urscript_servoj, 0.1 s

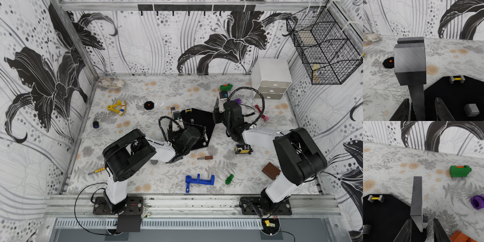R joints 26 97 45 22 11 6, 423 -133 117, 85 20 -48, 23 -97 0, 29. L joints -53 110 47 26 -58 -32, 364 74 94, 94 20 -28, 20 -98 -2, 32. Camera -125 39 903, 52 1 -86, 0 -100 -1
servoj([0.4549, 1.6948, 0.7895, 0.3835, 0.1885, 0.1077]) # right
rq_move(174) # right
servoj([-0.9199, 1.9235, 0.8270, 0.4515, -1.0179, -0.5633]) # left
rq_move(167) # left

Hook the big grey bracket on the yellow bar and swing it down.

servoj([0.4508, 1.6381, 0.7527, 0.3473, 0.1690, 0.0979]) # right
rq_move(172) # right
servoj([-0.9346, 1.8962, 0.8298, 0.4169, -1.0687, -0.6017]) # left
rq_move(164) # left
